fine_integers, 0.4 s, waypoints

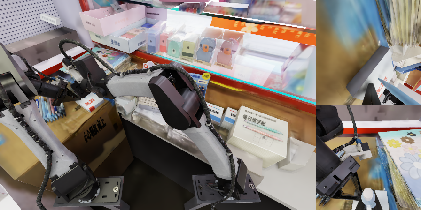R 365 339 231, 49 77 -40, 84 -54 0, 9. L 356 367 158, 30 -64 -71, 33 -62 71, 0. Camera -91 10 605, 67 -2 -74, -2 -100 1
36475,33918,23143,-19793,-10873,-13051,864,35594,36738,15774,22997,5595,1992,0

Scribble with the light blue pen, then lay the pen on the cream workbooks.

35125,31765,20043,-20846,-11303,-11996,0,35061,37343,14118,23477,5741,1461,0
